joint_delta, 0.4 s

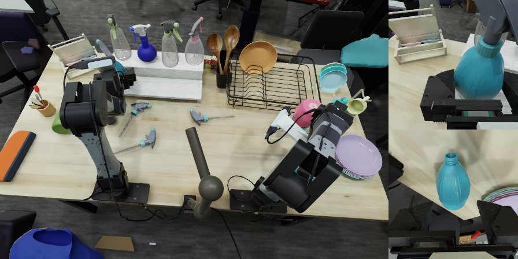R joints -38 73 53 -67 19 -95, 122 -424 104, -17 -27 -95, 84 -55 1, 92. L joints 10 107 42 50 -9 -2, 494 363 118, 91 32 -25, 33 -94 -1, 82. Camera -186 -20 849, 49 2 -87, 7 -100 1

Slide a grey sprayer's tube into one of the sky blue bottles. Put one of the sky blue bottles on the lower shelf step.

R500500500500500500501 L493564500577512504460
